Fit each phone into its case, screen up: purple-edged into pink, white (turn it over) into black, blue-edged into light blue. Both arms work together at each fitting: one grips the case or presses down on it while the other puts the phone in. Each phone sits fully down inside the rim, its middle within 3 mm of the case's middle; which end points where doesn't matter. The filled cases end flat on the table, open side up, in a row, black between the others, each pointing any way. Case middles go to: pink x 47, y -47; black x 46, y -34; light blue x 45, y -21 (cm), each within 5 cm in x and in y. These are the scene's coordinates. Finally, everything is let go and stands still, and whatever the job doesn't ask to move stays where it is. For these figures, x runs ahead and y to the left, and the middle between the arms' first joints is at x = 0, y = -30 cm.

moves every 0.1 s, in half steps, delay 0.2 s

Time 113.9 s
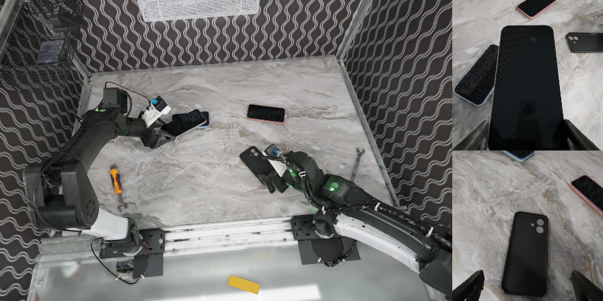C563 R532693334454565560575492566092 L449679363566570528549490413071

R517560485482510497500 L448510494506584527490
R515554485486506495500 L448510494507586521490
R509534491492504497500 L454508495501576512490
R504522494 L460504493498564506490
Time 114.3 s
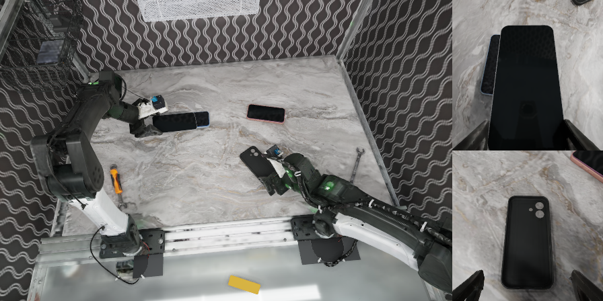C563 R534699333459571557580499560092 L440681371557581516515509401071

R504518494 L475498484492546499490
R506518494 L488496475486530497490
R507518492 L499494462482518493490
R507520492 L505492458481508491490
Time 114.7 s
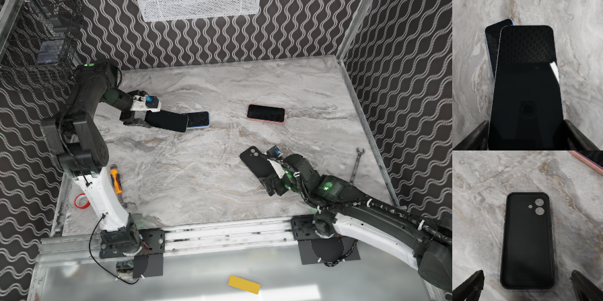C563 R534700333459572556581500559092 L432683379552585507484518403071

R507518492 L507494456479504488490
R504512496 L509494459479500488490
R502504498 L509494461479498488490
L509492463479496488490
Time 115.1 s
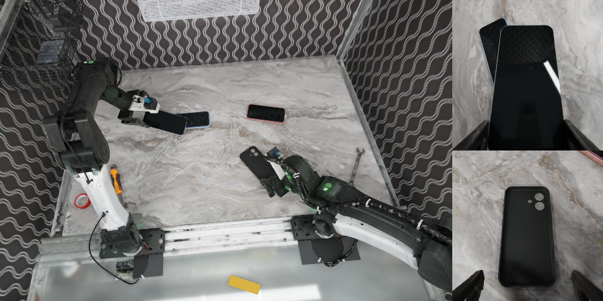C563 R535702332460573555581500559092 L432683379551586504477518404071

L509492465481496489490
L510492471483498489490
L512492477487498491490
L511494483490500493490
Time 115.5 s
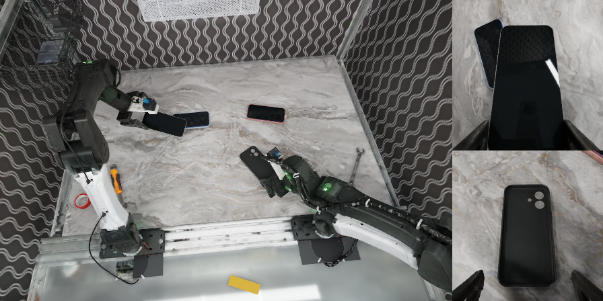C563 R535703332460573555581500559092 L431683377552585501478514404071

L509496489494500496490
L504498494
hold
hold
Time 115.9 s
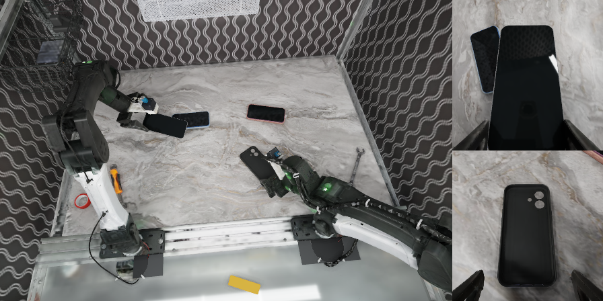C563 R535703332460573555581500559092 L432682374555584497479510403071

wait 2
R489502509504498504500
R479502517507498509500
R479512517507498509500
R481514515508498507500
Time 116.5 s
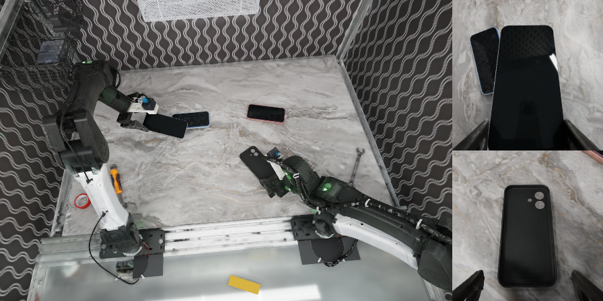C563 R534703332460573555581500559092 L432682374555583497479510403071

R492522505504498502500
R500528498500498498500
R500518498
R498506502
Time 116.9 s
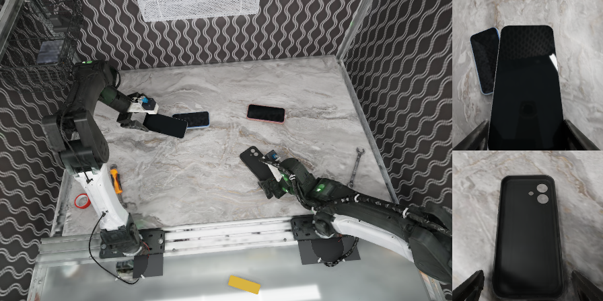C563 R534709332460574554581500559092 L432682374555583497479510403071

R500504500
R502504498
R502504498
R504506496
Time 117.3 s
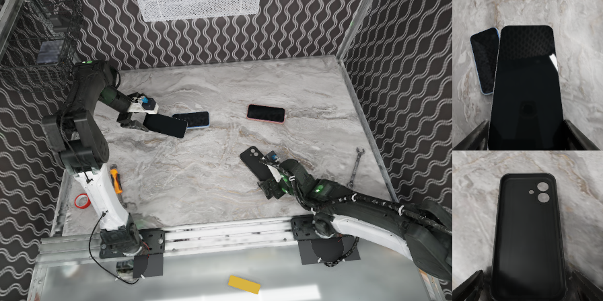C563 R534710333460573555581500559092 L432682374555583497479510403071

R504506496
R504506496
R504506496
R504506496
R504506496
R504506496
R504506496
R502506496498500498460
R502506496498500498460
R504506496496500498460
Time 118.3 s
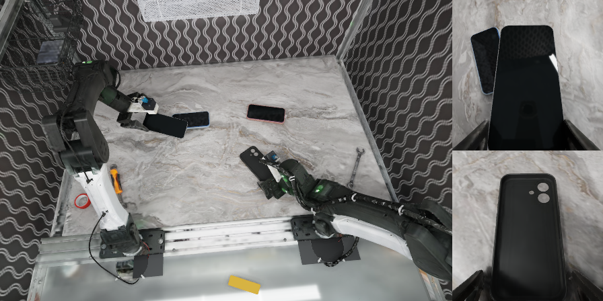C563 R534710333460573555581500559084 L432682374555583497479510403071

R502504498498500498460
R502504498498500498460
R498492500504500504490
R496480506509500509490
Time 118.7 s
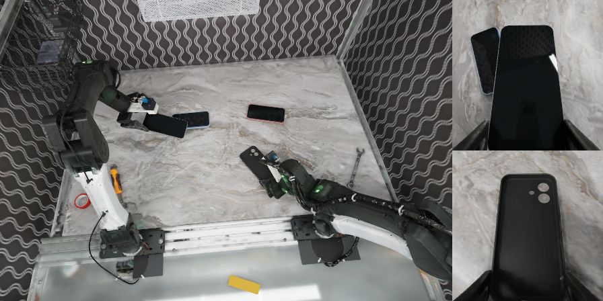C563 R534710333460573555581500559075 L432682374555583497479510403071

R481456507519492519490
R465428510530486530490
R447406518534472535490
R432390527536462533490
R421400538523450520490
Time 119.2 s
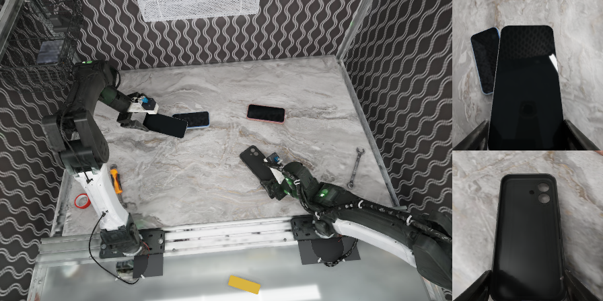C563 R533707332453567558578501562075 L432682374555583497479510403071

R412406550513442509490
R396410573508430501490
R388420584506422496490
R383440596508420497490
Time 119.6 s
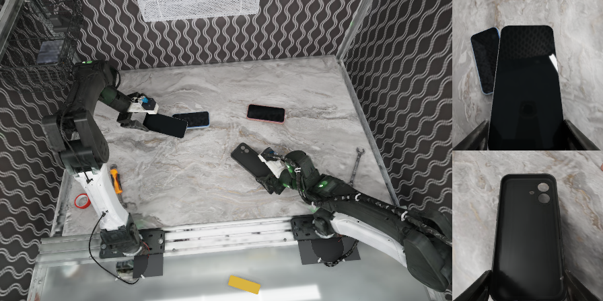C563 R527702336443568547565502576075 L432682374555583497479510403071

R385454598510422497490
R402480585510438501490
R419496572510452505490
R449510540508468507490 L502500500
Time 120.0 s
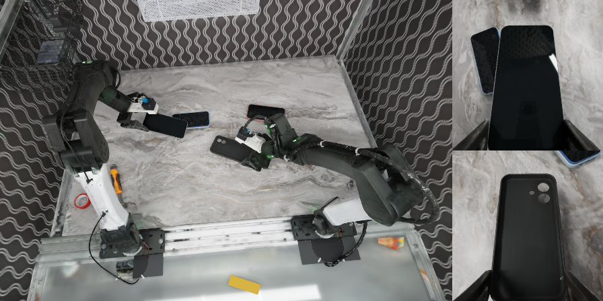C563 R511700351438575523536502593075 L432682374555583497479510403071

R466516524505480508490 L506500502502498500490
R479508515507488511490 L512500501
R479502519509494513490 L518502499
R479500519509496513490 L527500492
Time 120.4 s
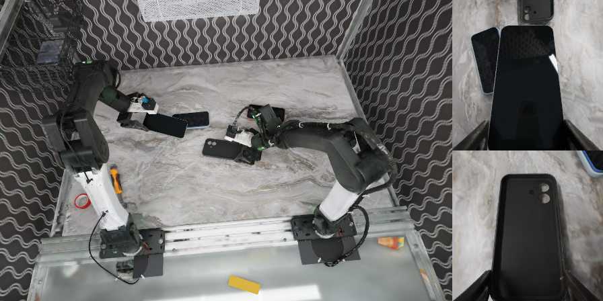C563 R506706355438577511522503598075 L432682375555583497479511403071

R481502519507496513490 L533494490
R485504515505496510490 L535488488
R487508511503498508490 L535478490506496500490
R489506507502498506490 L535474490506494500490
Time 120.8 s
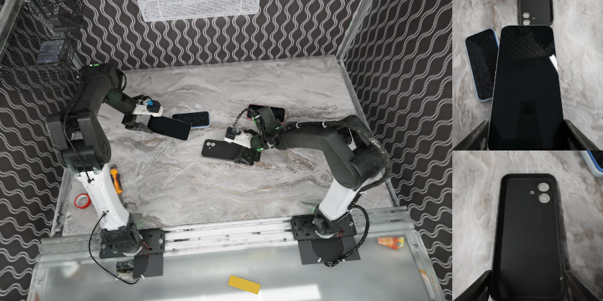C563 R505709356436576512520502598075 L436686374555583495478509403071

R492506505 L535472492508494501490
R494504506 L535474492506494500490
R494504506 L535478492506496498490
R494504504 L535478492506496498490
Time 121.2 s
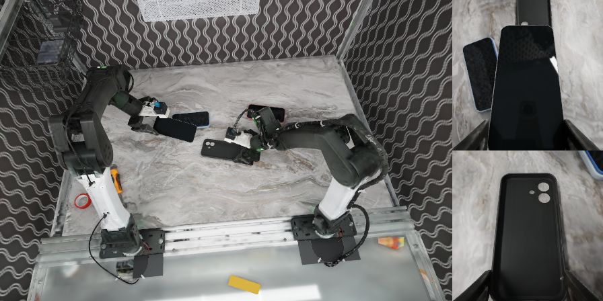C563 R505709356435575512519501598075 L441686372554584495478509403071

R494504504 L535480492506496498490
R494504504 L534478494508494499490
R496502504 L536476497510494499490
R496502504 L540478499510494499490
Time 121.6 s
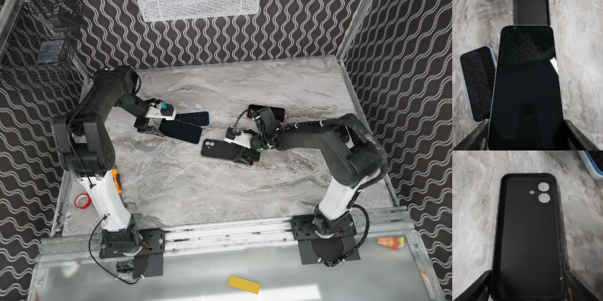C563 R504710357434574512519501598075 L446686370554584494478508403071

L546480501510494499490
L552488498510494499490
L555494494508496499490
L549496493508496499490
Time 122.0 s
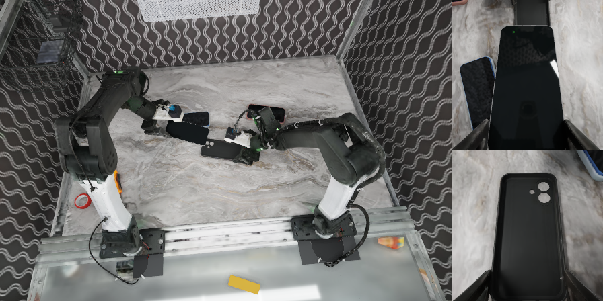C563 R504710357433574512519501598075 L452686369554584495478509403071

L540496499510496497490
L528498502510494497490
L522496508510494497490
L519494509512496497490
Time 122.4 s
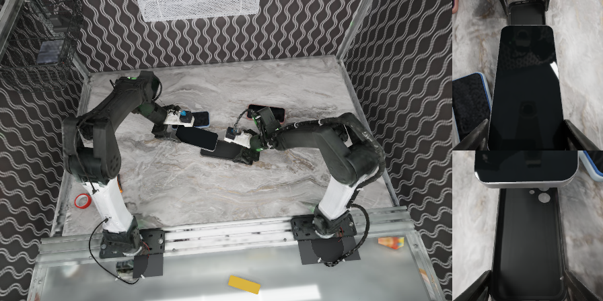C563 R504710357433574512519501598075 L460690366554584493477507403071

L519494509512496497490
L520496505510496499490
L518496505510498499490
L516494505510498499490
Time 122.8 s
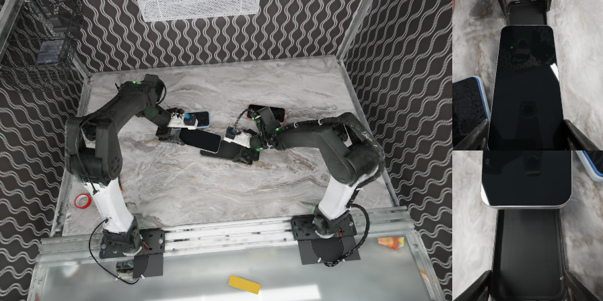C563 R504710357433573512519501598075 L462693365554584494478507403071

L514496505508498499490
L512494505508498499490
L510492505508498499490
L508490507508496499490
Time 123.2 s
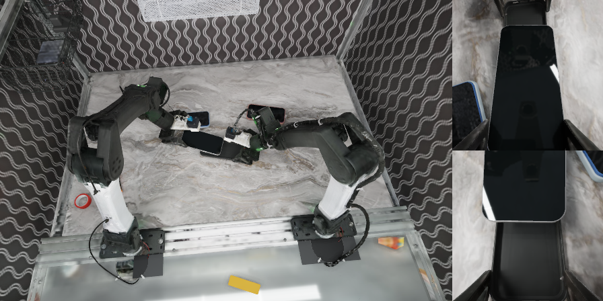C563 R504710357433574512519501598075 L464695364554584494477507403071

L506488506508496499490
L504484506508496499490
L504484506508498499490
L504482506508498499490
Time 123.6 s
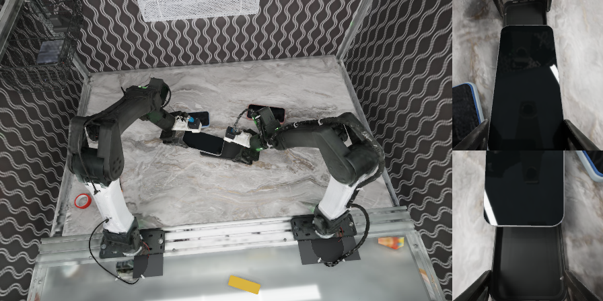C563 R504710357433574512519501598075 L465696364554584494478507403071

L504482506508498499490
L504484506506498498490
L502490504
hold
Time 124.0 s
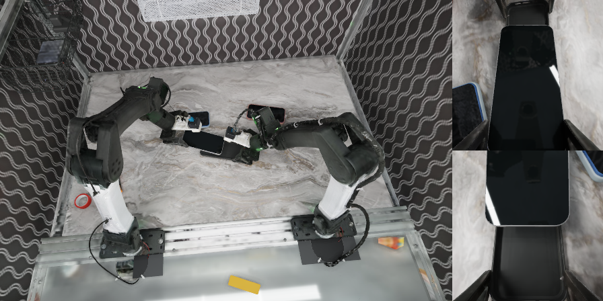C563 R504710357433574512519501598075 L465694365554584496479510403071

hold
hold
L510506503500500502508
L520510505500498504500
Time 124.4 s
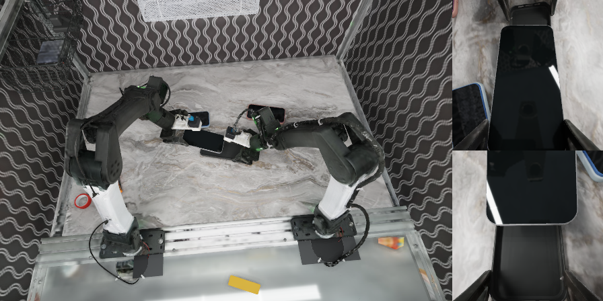C563 R504710357433574512519501598075 L465694365555584498479511403071

L526512504
L528512504500498506500
L524512504502498506500
L522512504501498508500
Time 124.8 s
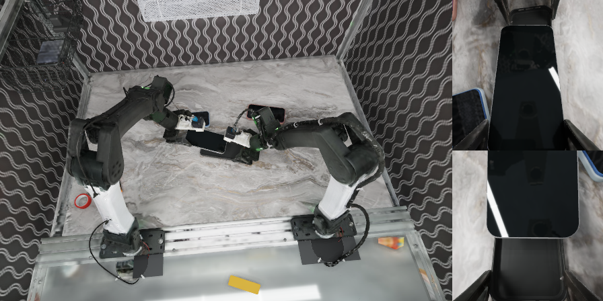C563 R504710357433574512519501598075 L468694365554584498479511403071

L522512504502498506500
L522512502502498506500
L522512502502498506500
L522512504504498506500
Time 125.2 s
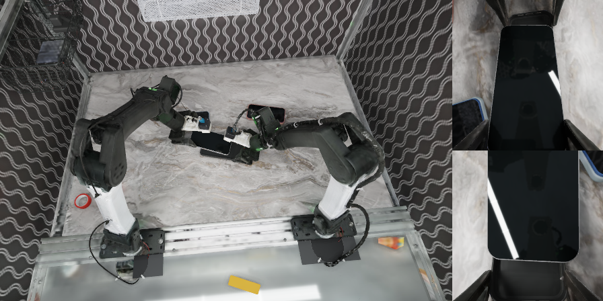C563 R504710357433574512519501598075 L472694364551586498478511403071

L522516504504498506500
L522518506
L518524505
L514528507502500502500
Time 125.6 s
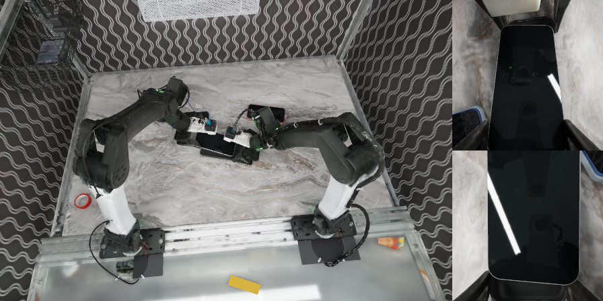C563 R504710357433574512519501598075 L476695363549587499477512403071

L507534509
L505538508
L504540506498502502500
L502542504
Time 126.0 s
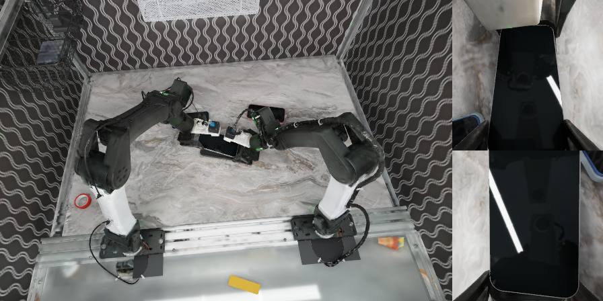C563 R504710357433574512519501598075 L479696363549587500477513404071

L500538498496502504500
L498532494494502504500
L499528490492502503500
L497528486490500503500
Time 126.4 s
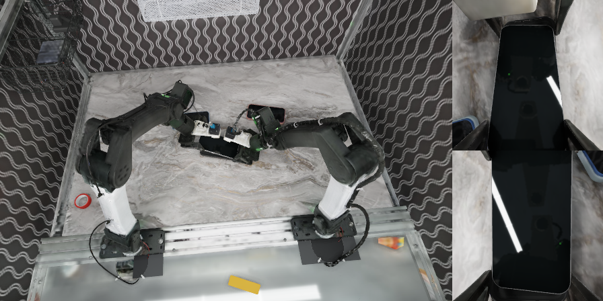C563 R504710357433574512519501598075 L479699363549587499477512403071

L497530488486498505500
L497530490482498505500
L499530492479496507500
L498528494477496506500
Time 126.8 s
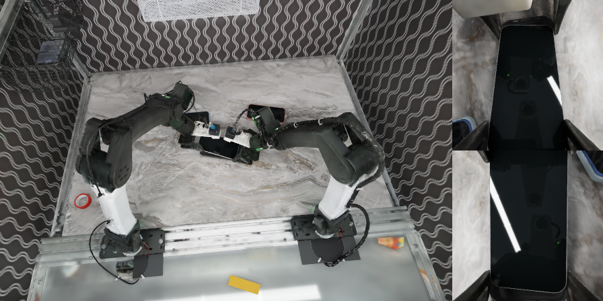C563 R504710357433574512519501598075 L479699362548587499477511403071

L500528498478494504500
L500528502480494505500
L500526500484496503500
L500524500488498501500
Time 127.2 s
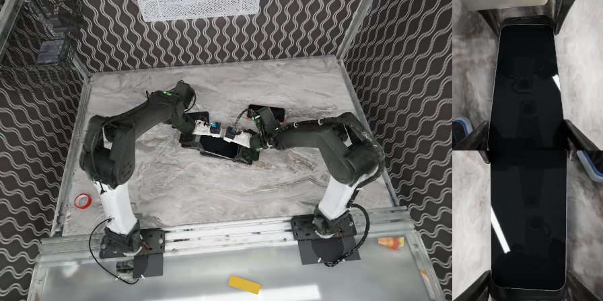C563 R504710357434574512519501598075 L479700362547588494479505402071

L500522500490498501500
L500522500492500501500
L500522500492500501500
L500522500492500501500
